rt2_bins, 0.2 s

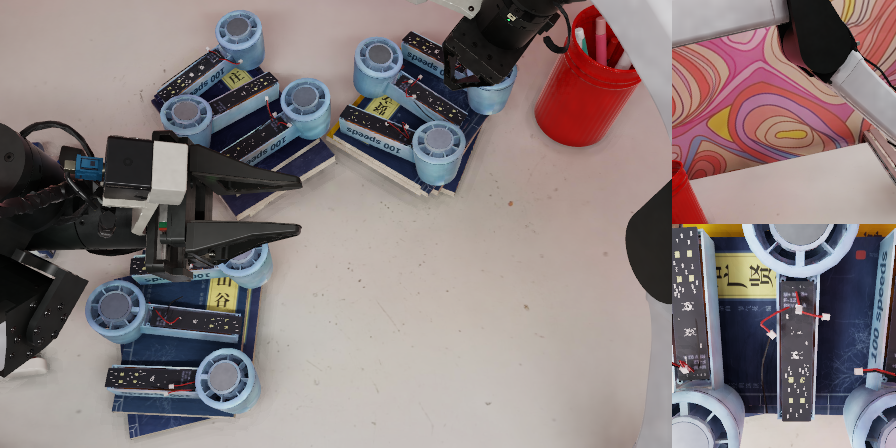R 448 -150 168, 16 25 -95, 82 -58 -1, 29. L 217 29 297, -2 -100 9, -97 0 -25, 31. Camera -2 -3 711, 44 -2 -90, -2 -100 1

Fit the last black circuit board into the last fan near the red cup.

1 128 128 128 128 128 128 175 128 128 128 128 128 128 169
